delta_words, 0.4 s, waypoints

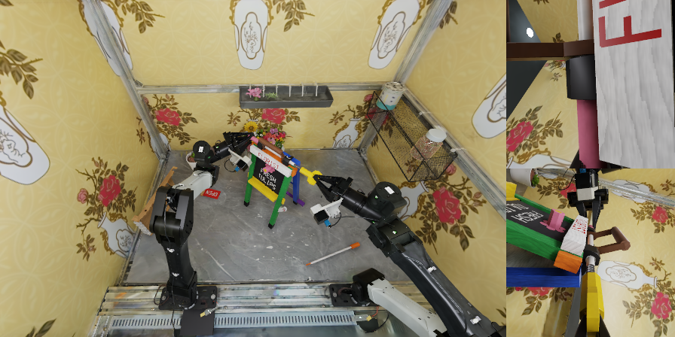R 192 518 398, -73 1 68, -16 -98 -16, 7. L -17 518 601, 90 -27 33, 18 95 26, 17. Camera 889, -1 76 65, 100 1 0

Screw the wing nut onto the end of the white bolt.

R left 5 down 2 away 5 tipaway 0 close 7 L right 0 cw 1 close 2
